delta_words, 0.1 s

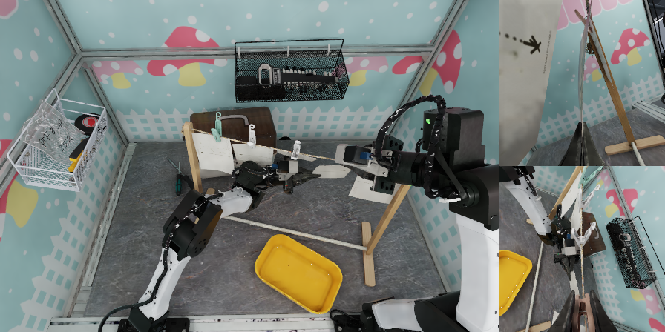R 200 448 358, -62 53 58, 20 -60 77, 18. L 188 644 461, 94 -28 -18, -6 37 -93, 2. Camera 930, 0 79 61, 100 0 0

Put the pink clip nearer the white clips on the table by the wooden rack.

R near 1 tipaway 0 close 6 L near 2 ccw 2 tipright 1 close 2
